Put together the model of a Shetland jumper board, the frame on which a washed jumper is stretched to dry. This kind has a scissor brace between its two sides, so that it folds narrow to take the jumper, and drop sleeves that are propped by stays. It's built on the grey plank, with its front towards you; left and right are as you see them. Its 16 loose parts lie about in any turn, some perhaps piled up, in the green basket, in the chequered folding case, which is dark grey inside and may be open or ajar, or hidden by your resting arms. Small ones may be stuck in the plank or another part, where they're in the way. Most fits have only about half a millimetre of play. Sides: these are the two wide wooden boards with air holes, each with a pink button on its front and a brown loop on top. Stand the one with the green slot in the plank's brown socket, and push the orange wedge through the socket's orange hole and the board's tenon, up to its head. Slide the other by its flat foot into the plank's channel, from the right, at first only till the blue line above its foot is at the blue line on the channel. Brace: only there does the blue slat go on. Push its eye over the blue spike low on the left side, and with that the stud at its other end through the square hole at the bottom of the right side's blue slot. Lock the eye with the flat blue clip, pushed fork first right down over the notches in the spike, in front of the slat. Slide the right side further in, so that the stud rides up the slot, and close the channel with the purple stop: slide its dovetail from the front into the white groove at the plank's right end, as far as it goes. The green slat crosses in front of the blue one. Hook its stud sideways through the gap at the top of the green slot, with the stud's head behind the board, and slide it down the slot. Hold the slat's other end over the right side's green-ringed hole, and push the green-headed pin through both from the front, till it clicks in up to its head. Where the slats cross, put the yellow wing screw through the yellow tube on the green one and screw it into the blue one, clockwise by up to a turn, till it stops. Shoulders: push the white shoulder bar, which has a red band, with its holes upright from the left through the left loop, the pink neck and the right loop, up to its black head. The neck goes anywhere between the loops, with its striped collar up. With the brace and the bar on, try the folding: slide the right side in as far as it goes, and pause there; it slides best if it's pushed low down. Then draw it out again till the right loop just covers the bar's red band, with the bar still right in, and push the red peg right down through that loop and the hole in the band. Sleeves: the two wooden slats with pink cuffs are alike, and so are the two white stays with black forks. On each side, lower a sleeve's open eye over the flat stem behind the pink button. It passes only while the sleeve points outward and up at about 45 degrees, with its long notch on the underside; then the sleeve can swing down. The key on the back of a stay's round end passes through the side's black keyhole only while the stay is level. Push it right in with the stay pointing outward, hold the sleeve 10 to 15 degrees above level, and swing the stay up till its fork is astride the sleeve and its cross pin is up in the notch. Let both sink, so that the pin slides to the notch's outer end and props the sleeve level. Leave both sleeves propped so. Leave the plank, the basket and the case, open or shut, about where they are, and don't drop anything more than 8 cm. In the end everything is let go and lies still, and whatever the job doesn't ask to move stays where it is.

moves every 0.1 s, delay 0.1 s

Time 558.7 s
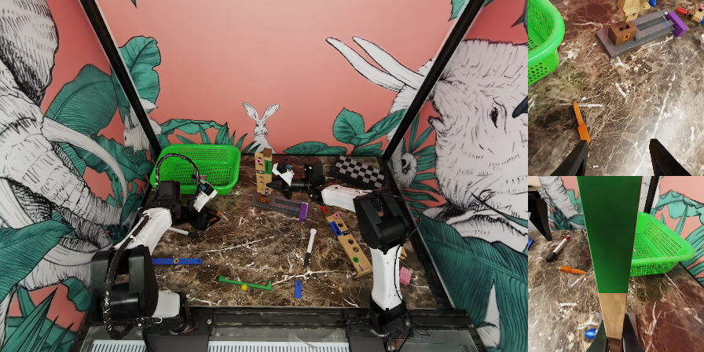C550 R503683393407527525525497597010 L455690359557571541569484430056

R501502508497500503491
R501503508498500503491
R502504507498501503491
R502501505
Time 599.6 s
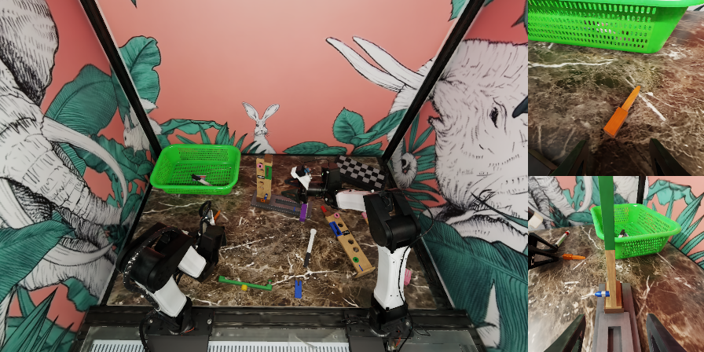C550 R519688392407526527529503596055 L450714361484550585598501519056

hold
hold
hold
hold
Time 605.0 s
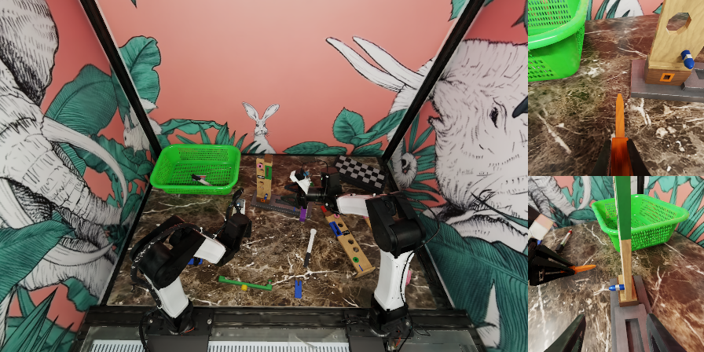C550 R519690386409530528532512594055 L481709370510550586599504487013

L531501503502504496490
L525502504502503496490
L522502506502502496490
L519500509502502496490
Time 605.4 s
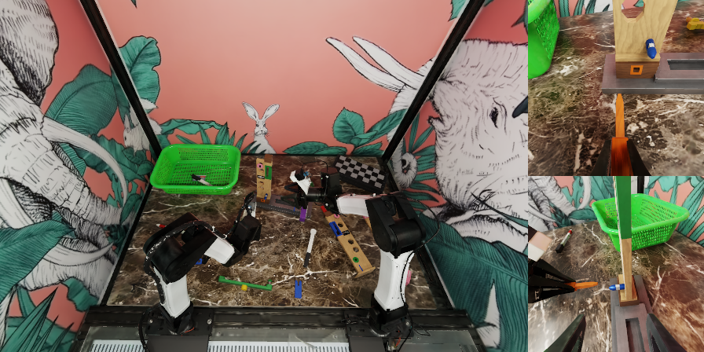C550 R519690386409530528532513594055 L490712369514552584598505480013

L518498511502501495490
L516497510502501495490
L513497509502501495490
L511497510502501496490
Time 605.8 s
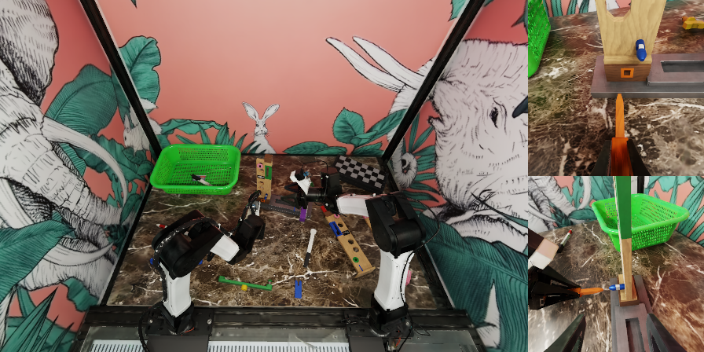C550 R519690386409530528532513594055 L493713371515552584598504479013

L509497511501501496490
L509497512501501496490
L509497511501502496490
L506500508500502497490
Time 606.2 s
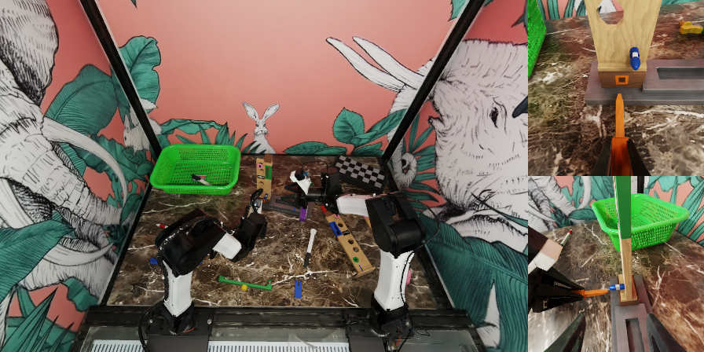C550 R519690386409530528532513594055 L496712373517551585598503479013

L504501505
L504500503
L505500503
L504500503
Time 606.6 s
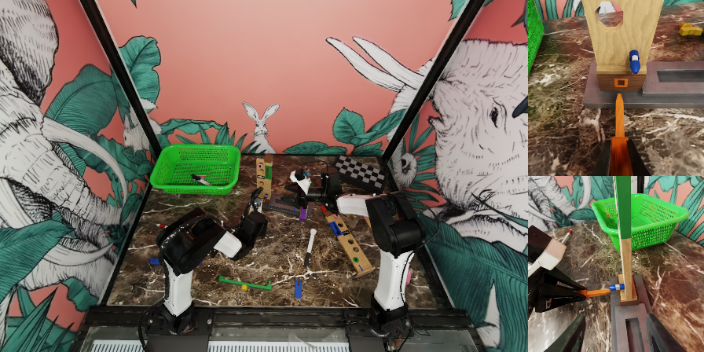C550 R519690386409530528532513594055 L496713374517551584598503479013

L504500503
L503499503
L503498503
L502497502
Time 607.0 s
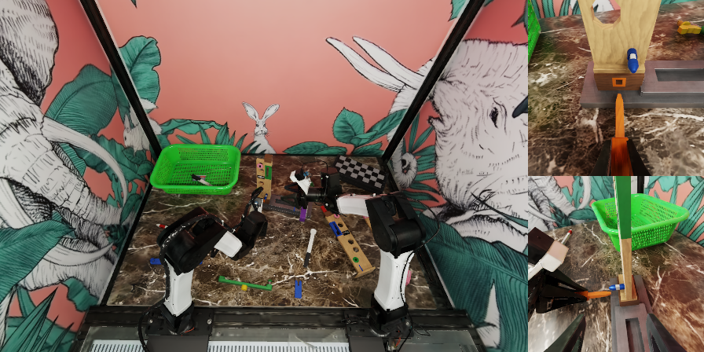C550 R519690386409530528532513594055 L496713374518552584597502478013

L502498501
hold
hold
hold
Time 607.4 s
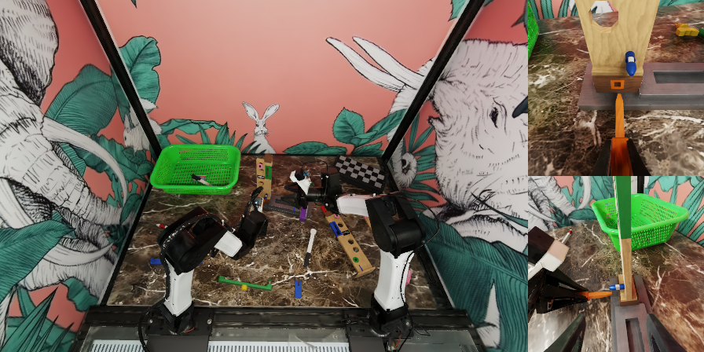C550 R519690386409530528532513594055 L497713374519551584597501477013

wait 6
L499500501
L499500502
L499500504
L499500505501499500490
L499500505
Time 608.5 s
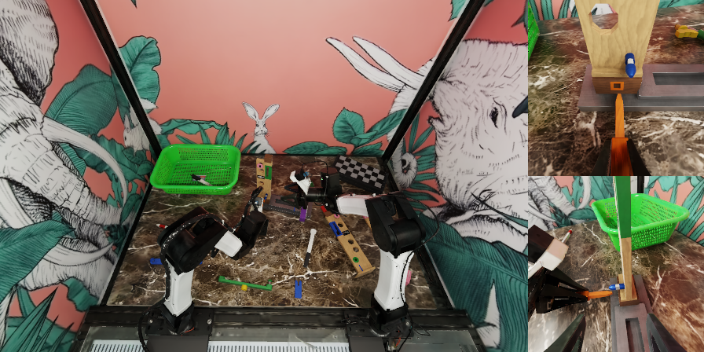C550 R519690386409530528532513594055 L497713375519551584597501478013

L499500505
L500498506
L500497507
L500496507
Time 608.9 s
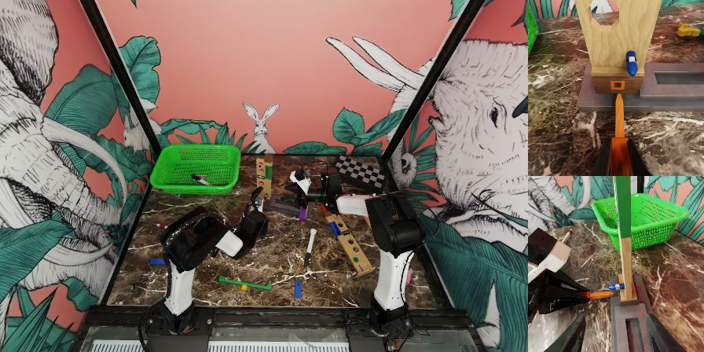C550 R519690386409530528532513594055 L497714375519550584597501478013

L499497507
L499498506
L499499504
L499499503
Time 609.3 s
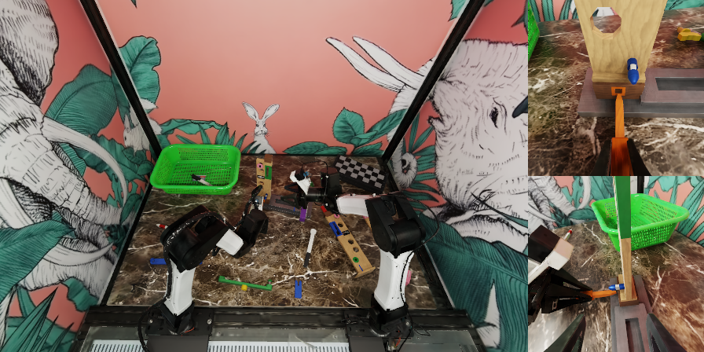C550 R519690387409530528532513594055 L497713377518550585598500478013

L500499502
L500499502
L500499502
hold
hold
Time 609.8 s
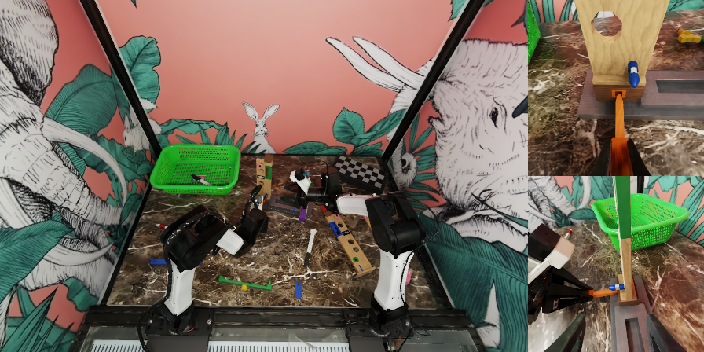C550 R519690387409530528532512594055 L497712378518549585598500479013

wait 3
L499502499499500501490
L499502499498500501490
L499502499
hold
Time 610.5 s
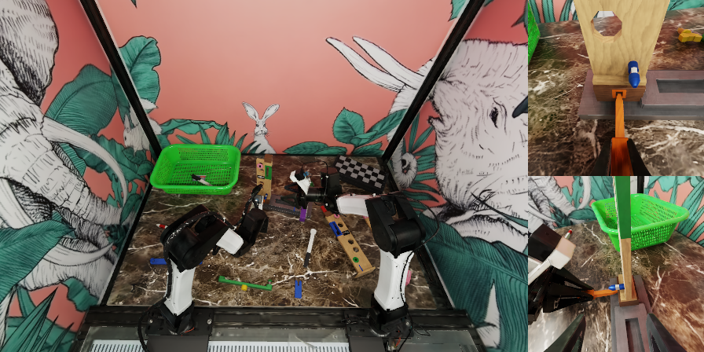C550 R519690387409530528532512594055 L497713377518550585598501478013

hold
hold
hold
L500498501
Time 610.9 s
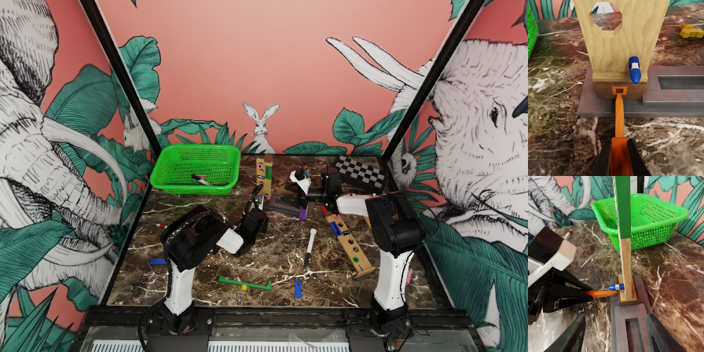C550 R519690387409530528532512594055 L497714377518551584598502478013

L500498501
L500497501
L500497501
L501498500
L501498500
L501498500
L501498500
L501497500
L502497499
L503495499502501500490
L503494499
L502495500
L501495500
L501495500
L502495500
L502495500
L501495500
L501495500
L500496500
hold
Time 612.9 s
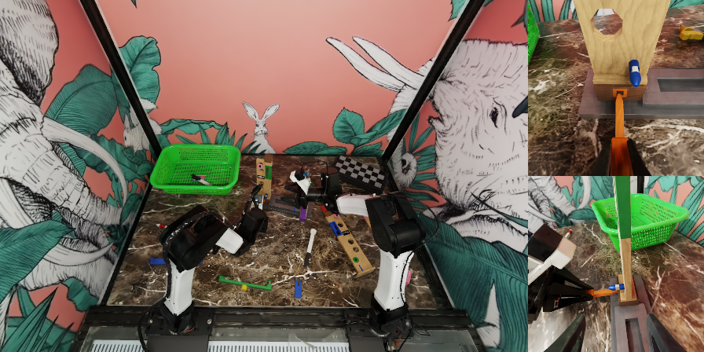C550 R519690387409530528532512594055 L497713377518550584598501478013

hold
L499502499
L499502499
L499502499
